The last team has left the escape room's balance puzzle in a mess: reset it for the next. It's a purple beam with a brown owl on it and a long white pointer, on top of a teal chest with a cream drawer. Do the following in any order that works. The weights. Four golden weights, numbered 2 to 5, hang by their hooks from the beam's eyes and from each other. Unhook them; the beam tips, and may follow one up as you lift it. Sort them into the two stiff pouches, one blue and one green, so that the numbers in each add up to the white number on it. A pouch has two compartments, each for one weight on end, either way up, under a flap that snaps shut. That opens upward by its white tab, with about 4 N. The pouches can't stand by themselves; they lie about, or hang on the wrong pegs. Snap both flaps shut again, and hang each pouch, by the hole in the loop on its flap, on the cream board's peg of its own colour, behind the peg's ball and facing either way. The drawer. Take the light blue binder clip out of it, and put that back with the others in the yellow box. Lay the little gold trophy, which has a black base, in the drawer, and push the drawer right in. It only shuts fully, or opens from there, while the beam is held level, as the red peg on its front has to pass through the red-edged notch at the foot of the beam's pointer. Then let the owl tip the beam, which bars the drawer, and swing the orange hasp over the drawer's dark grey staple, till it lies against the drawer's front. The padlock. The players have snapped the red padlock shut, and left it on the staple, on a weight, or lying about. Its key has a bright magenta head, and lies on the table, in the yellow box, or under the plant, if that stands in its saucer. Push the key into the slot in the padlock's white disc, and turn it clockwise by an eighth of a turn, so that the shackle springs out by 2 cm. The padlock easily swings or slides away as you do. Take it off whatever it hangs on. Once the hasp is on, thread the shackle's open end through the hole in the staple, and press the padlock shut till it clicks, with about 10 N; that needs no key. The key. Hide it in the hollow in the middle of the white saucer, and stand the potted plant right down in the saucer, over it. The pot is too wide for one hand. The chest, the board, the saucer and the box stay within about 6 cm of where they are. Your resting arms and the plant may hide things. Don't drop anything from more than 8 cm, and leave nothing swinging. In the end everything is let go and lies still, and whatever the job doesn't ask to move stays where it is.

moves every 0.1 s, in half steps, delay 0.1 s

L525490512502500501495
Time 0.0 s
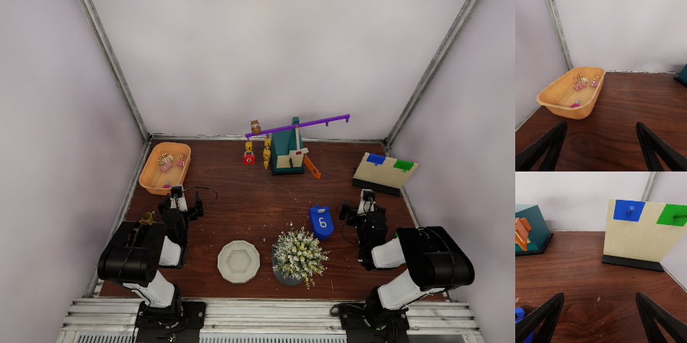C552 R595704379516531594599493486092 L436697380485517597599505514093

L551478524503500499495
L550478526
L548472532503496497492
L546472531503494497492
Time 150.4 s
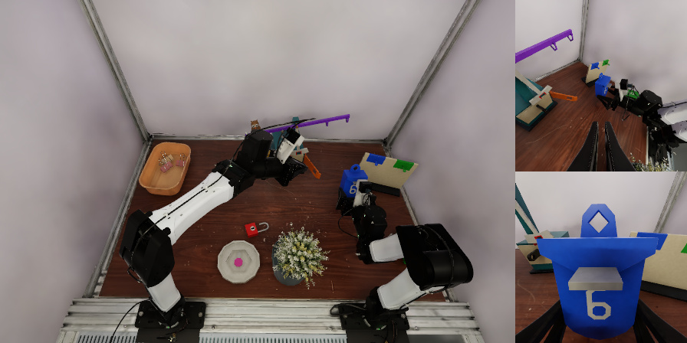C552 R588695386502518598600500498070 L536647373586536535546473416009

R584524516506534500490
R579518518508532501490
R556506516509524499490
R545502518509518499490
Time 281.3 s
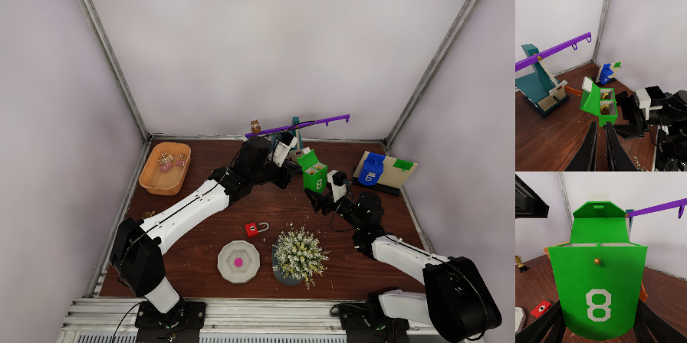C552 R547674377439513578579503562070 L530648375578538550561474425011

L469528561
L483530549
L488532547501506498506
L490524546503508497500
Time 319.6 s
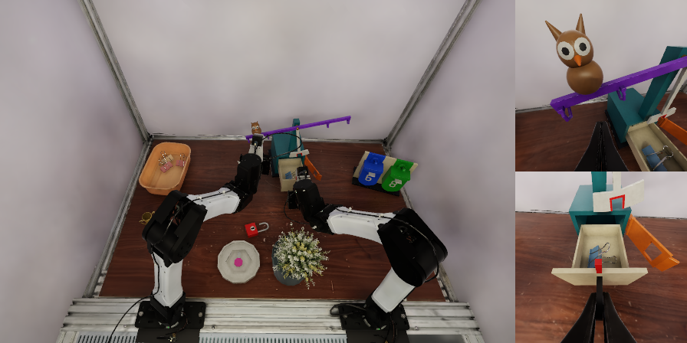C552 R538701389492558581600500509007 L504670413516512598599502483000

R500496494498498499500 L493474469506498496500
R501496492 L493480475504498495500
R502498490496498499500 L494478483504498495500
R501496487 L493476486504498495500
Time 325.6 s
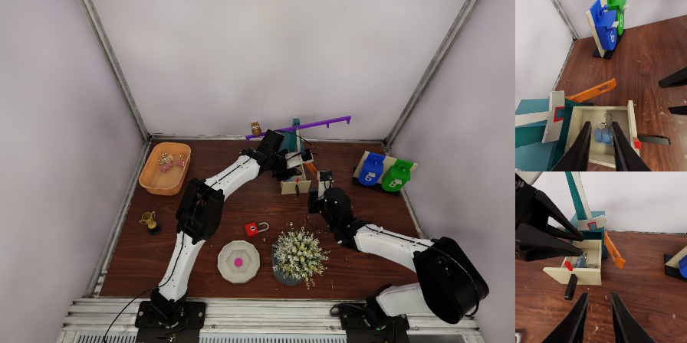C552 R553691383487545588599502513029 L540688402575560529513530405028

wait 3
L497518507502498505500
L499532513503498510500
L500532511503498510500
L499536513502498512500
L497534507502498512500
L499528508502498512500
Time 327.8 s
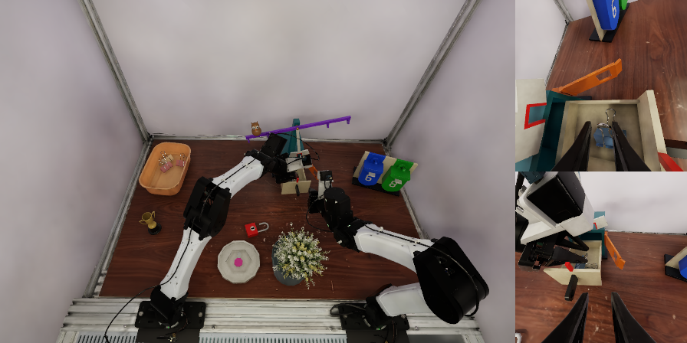C552 R552691383487545588599503513029 L540698405568567530511531405028

L501508498
L501506498
L501506498
hold
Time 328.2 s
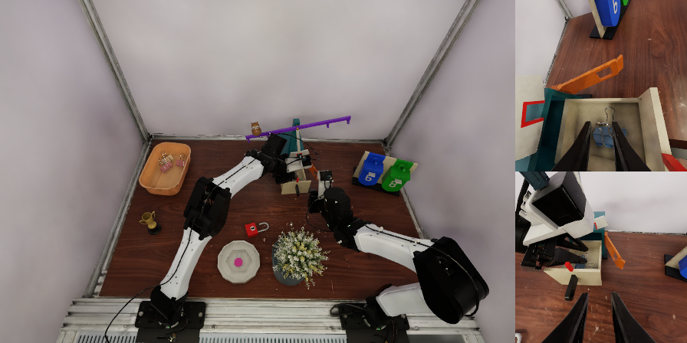C552 R552691383487545588599503513029 L539699406567568530511531406028

L503498497
L503498497
L503498497
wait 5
L504496500
L511494500
L511494500
L508494501
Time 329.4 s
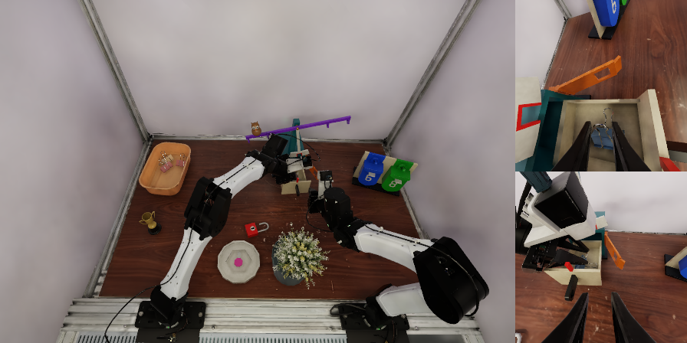C552 R552691383487545588599503513029 L540699405567568530510531406028

hold
hold
L499500504500498500495
L499500504500498500495
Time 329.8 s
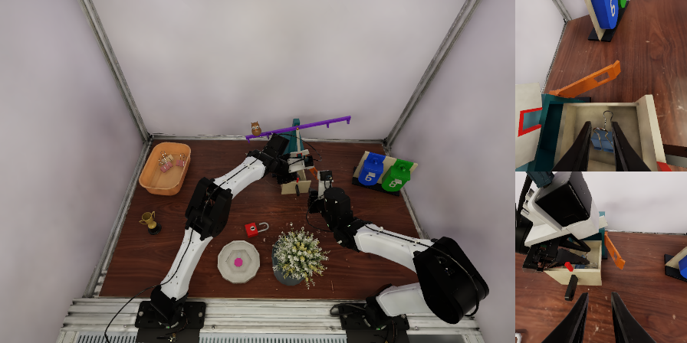C552 R552691383487545588599503513029 L541699405567568530510531406027

L499500502498498499492
L499500502498498499492
L499500502498498499492
L499500502500498500492
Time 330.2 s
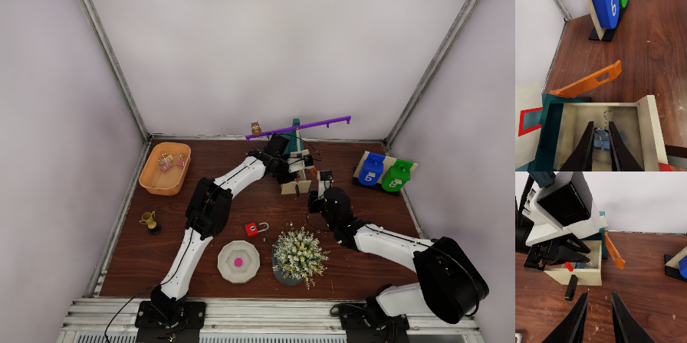C552 R552691383487545588599503513029 L541699405567568530510531406019

L499500502500500500495
L500500500500500500495
L498484499502500494506
L496468499504500491500
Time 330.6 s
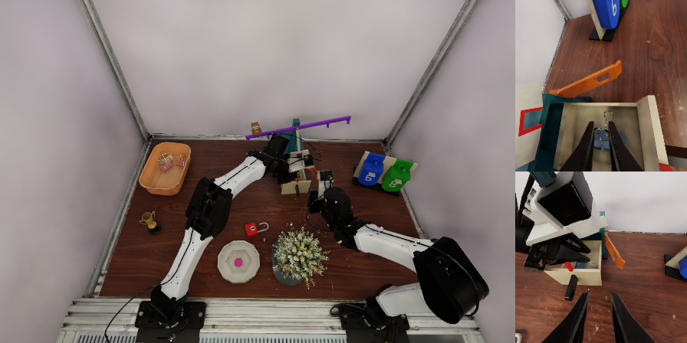C552 R552691383487545588599503513029 L541699405567568530511531405018

L496448494507500483500
L496426488511502478500
L495406485513502473500
L496386490515502467500
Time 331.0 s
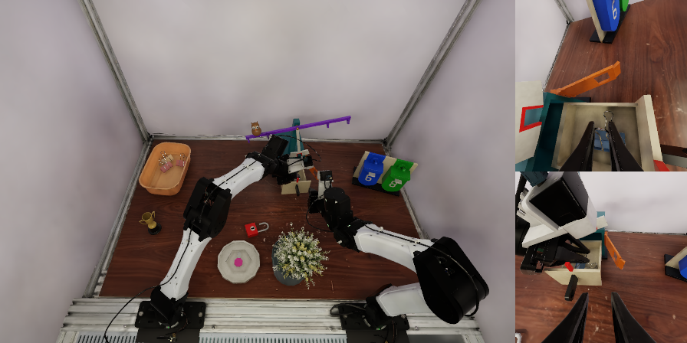C552 R552691383487545588599503513029 L541698404569566530513530406018

L499392497516502472500
L499408502515502478500
L499430502513504484500
L499448497509504488500
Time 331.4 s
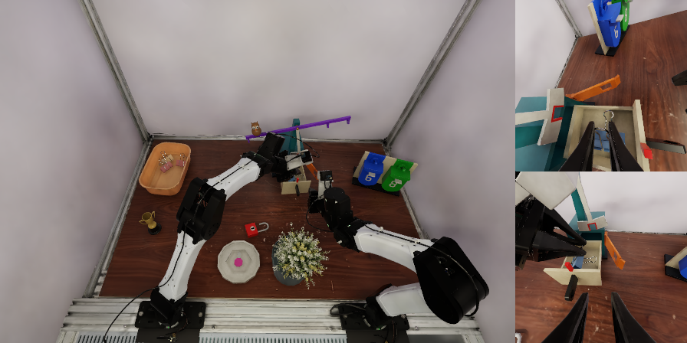C552 R552691383487545588599503513029 L541690404574559533516533407018

L497452497508504490500
L494454498508502490500
L496456499507502492500
L497464501507502494500
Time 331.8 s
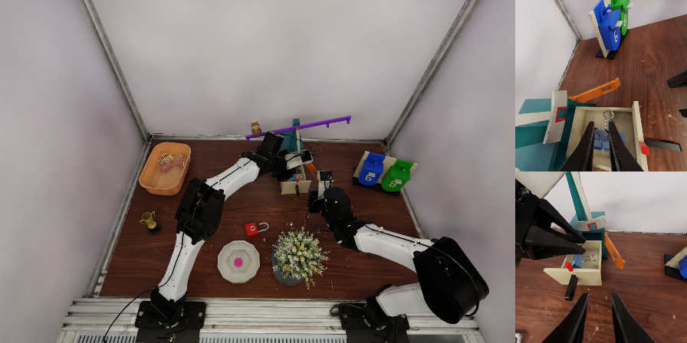C552 R552691383487545588599503513029 L540688403575557533516533407018

L502478501504502495500
L502496501
L500504500
L500506500
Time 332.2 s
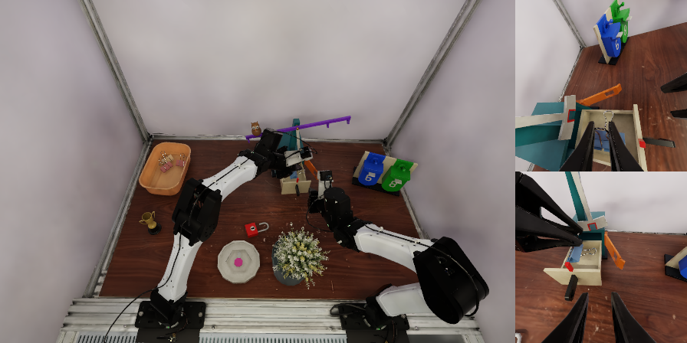C552 R552691383487545588599503513029 L541683403578553534516535408018

L498506499
L498506499
L498506499
L498506499
L498506499
L499504502
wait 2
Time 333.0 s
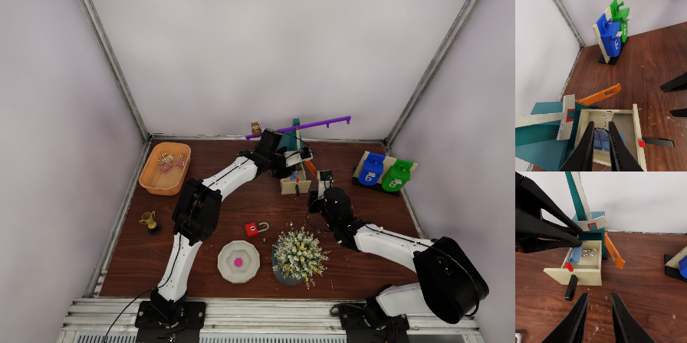C552 R552691383487545588599503513029 L540684403577554534516535408018

L473492498499490502500
L444482495497480501500
L439478495497480501500
L432458503502474501500
L429452506504472500500
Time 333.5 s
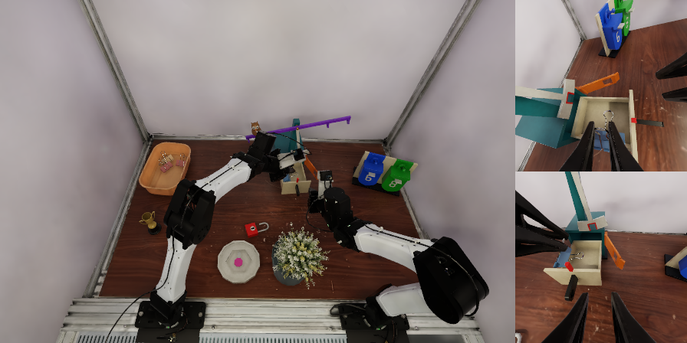C552 R552691383487545588599503513029 L533684401574556537521533408018

L418462500499468502500
L412470504497466501500
L409476507497462501500
L409486507497462503500
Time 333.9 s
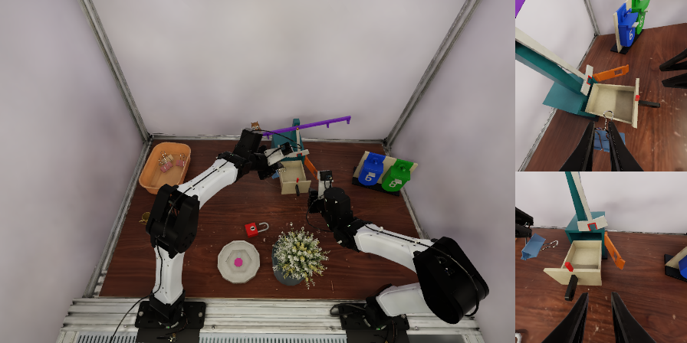C552 R552691383487545588599503513029 L520678401568556547534533412018

L408494509497462503500
L409496513497462501500
L411500514497462501500
L410502516497462501500
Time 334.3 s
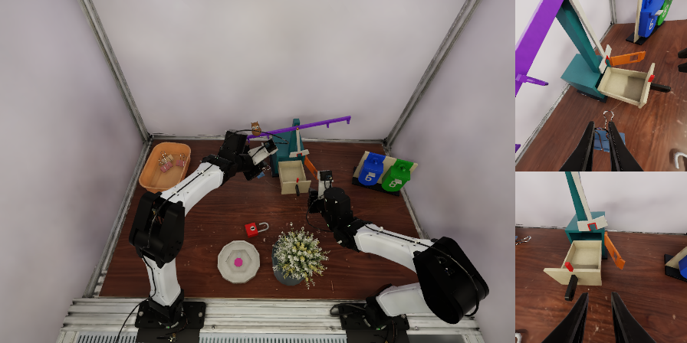C552 R552691383487545588599503513029 L506677401559558557549531418018

L409502518497462501500
L413502517497462501500
L412504516497462503500
L410504516499462504500
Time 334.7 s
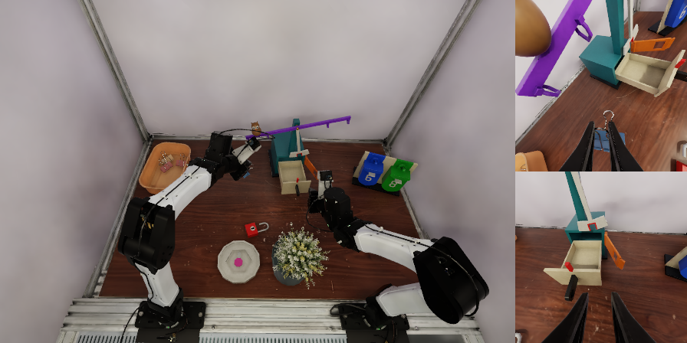C552 R552691383487545588599503513029 L492678403547560565562529427018

L413504513499464504500
L409506513497462503500
L409506513497462503500
L411508512497462503500
